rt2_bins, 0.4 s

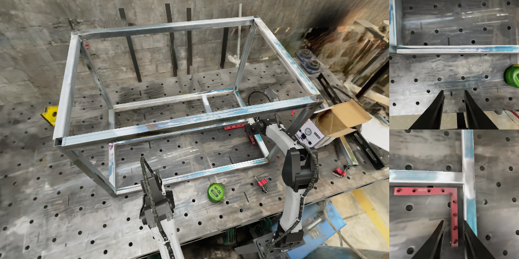R 528 -320 63, 47 -15 -87, -9 -99 12, 33. L 286 226 149, 41 -4 -91, -8 -100 0, 36. Camera 58 188 954, 52 -20 -83, -31 -95 3

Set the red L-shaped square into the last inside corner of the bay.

0 128 128 114 127 129 129 172 128 128 128 128 128 128 156
